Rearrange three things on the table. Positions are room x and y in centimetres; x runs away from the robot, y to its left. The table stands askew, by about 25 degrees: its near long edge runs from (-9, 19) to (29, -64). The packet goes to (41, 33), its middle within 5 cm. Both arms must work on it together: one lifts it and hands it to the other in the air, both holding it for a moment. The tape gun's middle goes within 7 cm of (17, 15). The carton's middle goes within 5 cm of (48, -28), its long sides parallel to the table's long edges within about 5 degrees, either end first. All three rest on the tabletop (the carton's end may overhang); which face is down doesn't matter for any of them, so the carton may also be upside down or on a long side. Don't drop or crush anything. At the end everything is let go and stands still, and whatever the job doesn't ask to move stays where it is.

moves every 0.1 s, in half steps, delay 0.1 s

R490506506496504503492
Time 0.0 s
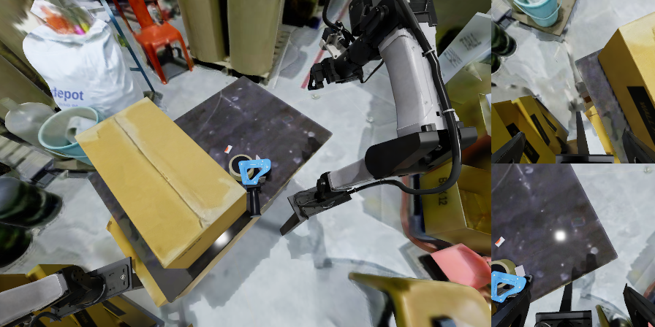C561 R563599373485589543594501533092 L353598292483588543594501535092

R479512514494506503492
R446534521482516508487
R419548524472524510491
R392564514464534508487
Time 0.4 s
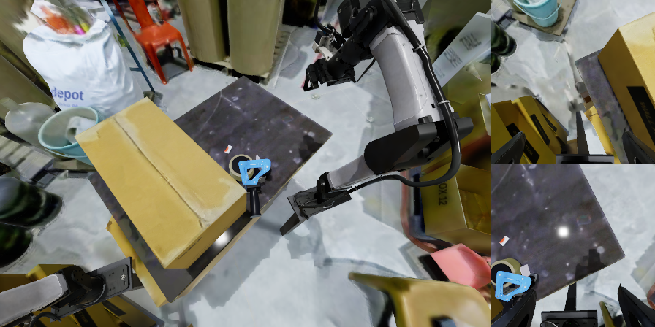C561 R555604375483593534595506532076 L353598292483588543594501535092

R378570502461542504491
R372570488466550495487
R374570480469554490491
R378572482479558484487
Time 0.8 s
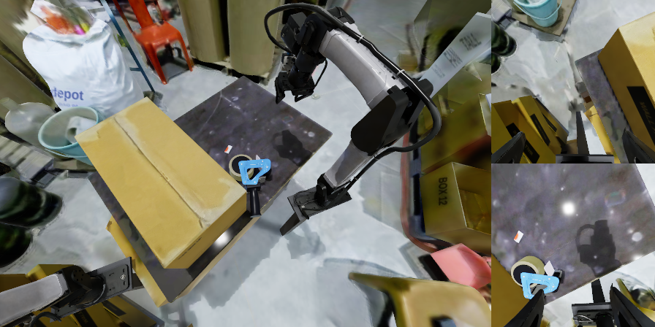C561 R532620372489599511598508517059 L353598292483588543594501535092

R378576486487562482491
R375576487501562482487
R373574490510562485491
R369570486519560490500
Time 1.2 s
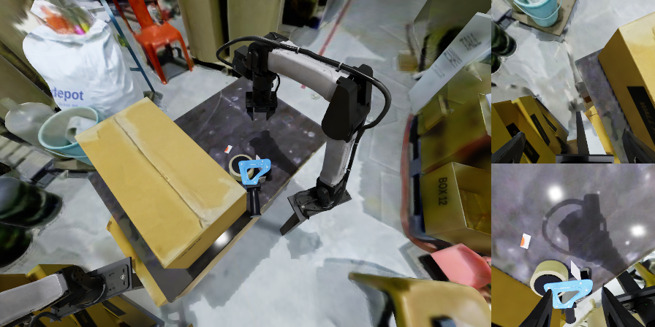C561 R511636366504600504600496495043 L353598292483588543594501535092

R369566481523558495500
R379566475525554500500
R389566474528550504500
R417560485525544504500
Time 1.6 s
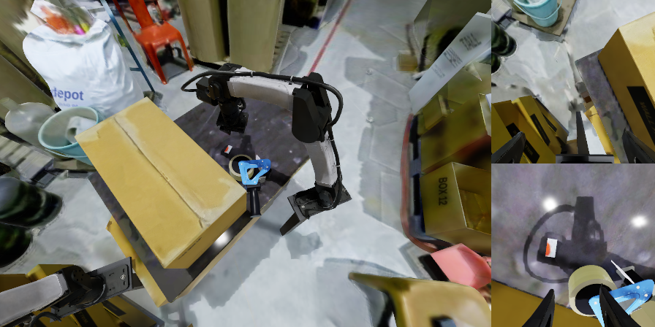C561 R490650360509599511596494474043 L353598292483588543594501535092

R439556492522536505500
R466538504516526504500
R487528511512518502500
R501518512508512498500
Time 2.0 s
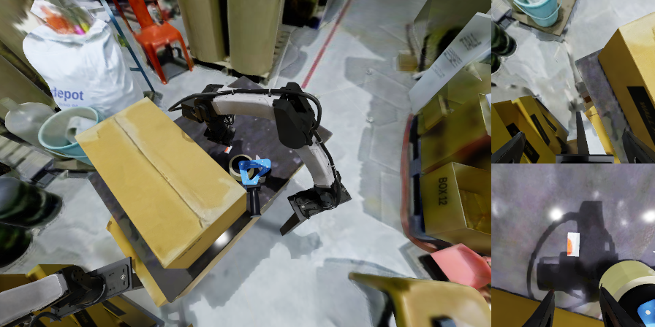C561 R482657358507598517593500462043 L353598292483588543594501535092

R505514507506508497500
R503508506505506496500
R503508506505504496500
R502506505505504496500
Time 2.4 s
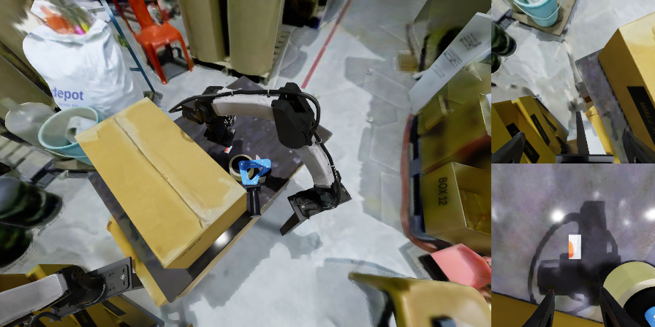C561 R482658358508598517592500460043 L353598292483588543594501535092

R501506507506502497500
R499504506
hold
hold
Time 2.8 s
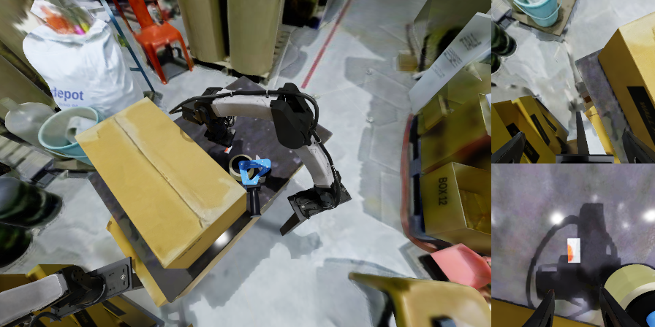C561 R483659359510598519591499459043 L353598292483588543594501535092

hold
hold
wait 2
R509528512
R519560524499496502500
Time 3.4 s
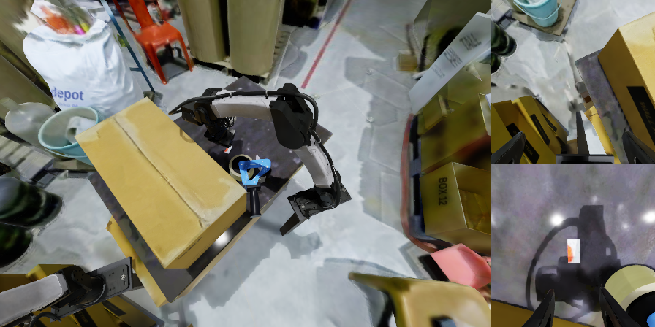C561 R481660359508598520591501459043 L353598292483588543594501535092

R532576522497494496500
R537570520495494493500
R526556514496494495500
R521552507496494495500
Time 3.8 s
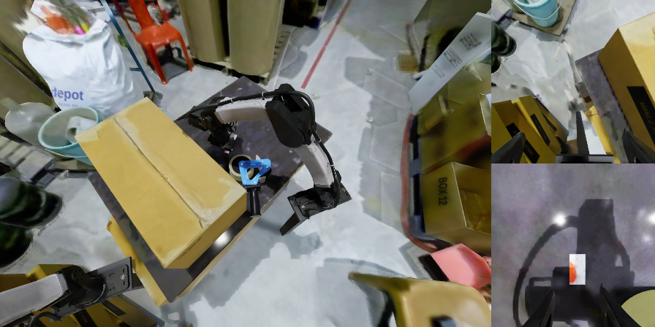C561 R484671362507598521592502460043 L353598292483588543594501535092

R518542501496496495500
R518536501496498495500
R515526501
R515520501
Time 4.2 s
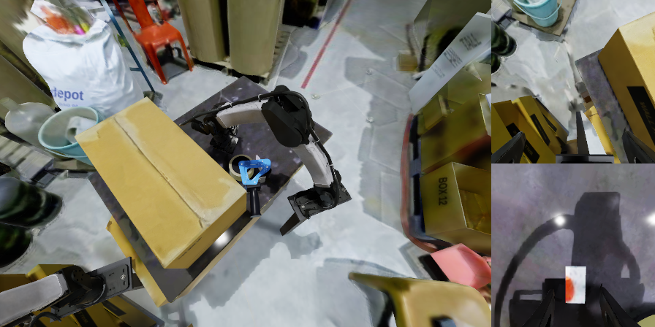C561 R484676362507598521592501461043 L353598292483588543594501535092

R515520501496498495500
R515520501
R515520501
R515520501
R515520501
R515520501
R515520501
R515520501
R515520501
R515520501
R515520501
R515520501
R515520501
R515520501496498495495
R515520501496498495495
R515520501495498497494
R515520501495498497494
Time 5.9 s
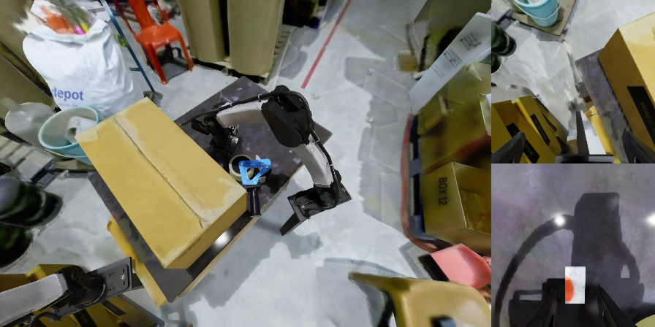C561 R484676362507597521592501462037 L353598292483588543594501535092

R515520501495498497494
R514520499495500497494
R514520499495500497494
R514520499495500497494
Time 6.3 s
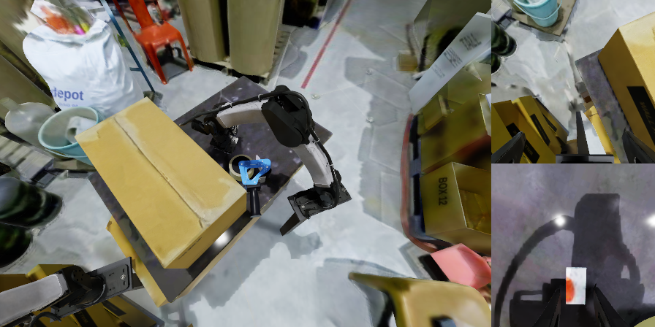C561 R484676362507597522593502462029 L353598292483588543594501535092

R514520499495500497494
R514520499493500496494
R515520497493500496494
R514520496493500496494
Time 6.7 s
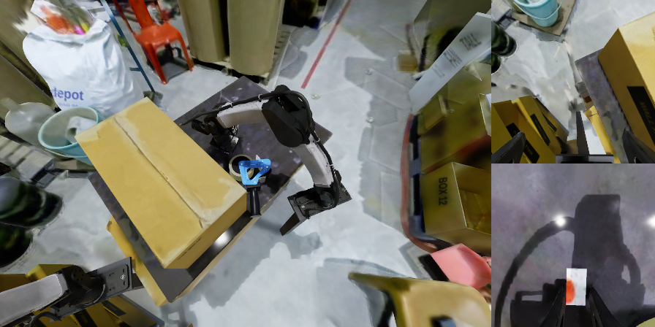C561 R484676363507597522593502462021 L353598292483588543594501535092

R514518496493500496494
R514520496493500496494
R514520496493500496495
R515520494493500496495
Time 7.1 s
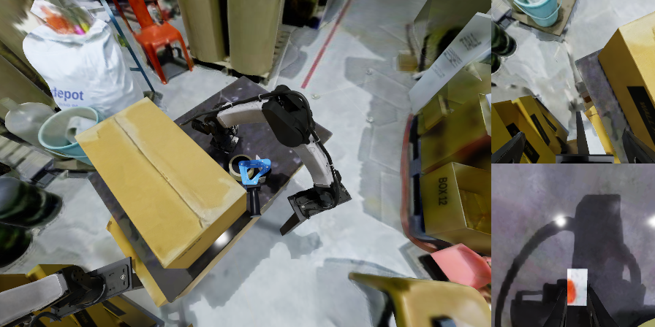C561 R484676363507597522593502462019 L353598292483588543594501535092

R512506495493500496507 L501500514504498497495
R511492497493500496500 L502500530510498494495
R499454497493502505500 L514500571523494483494
R486416501491502516500 L531504606535492469494
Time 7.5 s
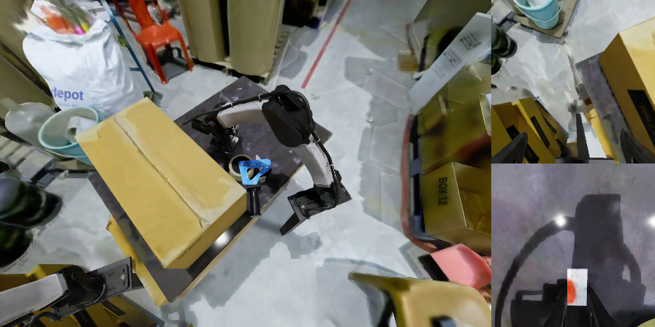C561 R486676362509598520592499462019 L352597296482586548593500536086

R443378508491504550500 L574506629544492444494
R407346513493504580500 L606508632548492424494
R392328510491500600500 L640504624544500406494
R401332499488494603500 L660502607537506395494
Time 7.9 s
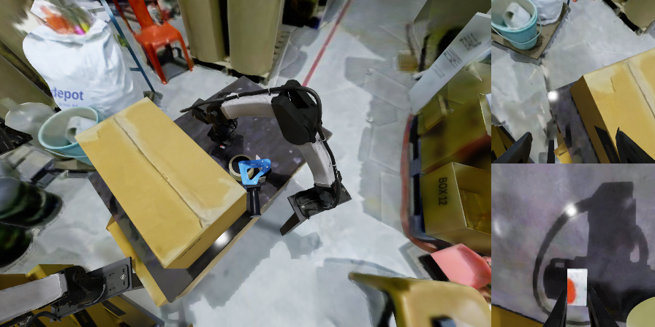C561 R474661366479596519587527459019 L363598319501571570589468532077

R419348481483484598500 L672500598526516389494
R429356471483476595500 L677500589516524386494
R437348466488466594500 L677504585505534389494
R440336463493460592500 L678510578496542391494
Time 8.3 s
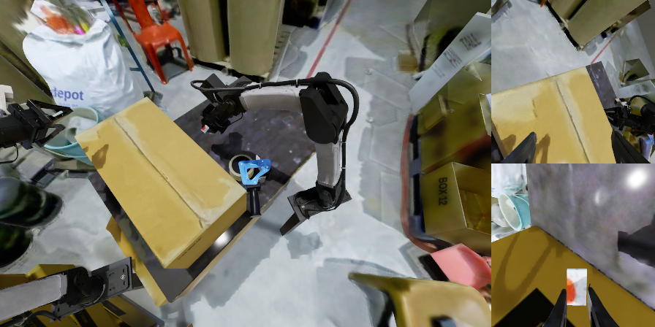C561 R460642368432572515564568464019 L388597339538544581565425510068

R449336459502452590500 L678512567487552398494
R459340455508448586500 L680516554480560403494
R482352445514446576500 L672520532473562415494
R501360439518446567500 L665528514467564427494
